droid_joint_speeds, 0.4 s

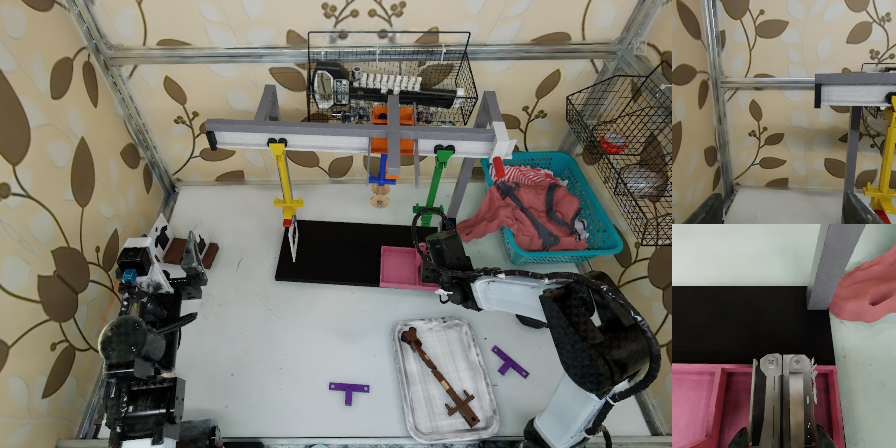R joints 24 101 50 5 22 21, 420 -185 65, 74 -7 -67, -10 -100 0, 35. L joints 6 24 30 5 1 0, 257 325 379, 98 8 20, 8 -100 -2, 68. Camera -115 49 881, 62 2 -78, 0 -100 -2

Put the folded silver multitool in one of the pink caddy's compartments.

[-0.01, 0.08, 0.00, 0.05, -0.01, -0.02, 1.00, 0.00, 0.00, 0.00, 0.00, 0.00, 0.00, 0.28]
